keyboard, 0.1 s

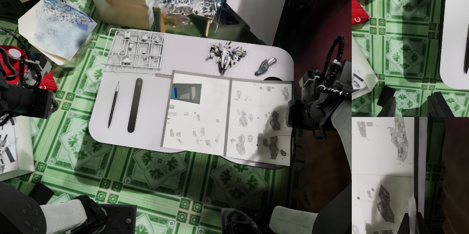R 322 661 215, 2 98 21, 99 1 -16, 8. L -344 597 234, 4 97 24, 99 0 -16, 38. Camera 716, -1 95 32, 100 1 0

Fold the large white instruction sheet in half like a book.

R> x8
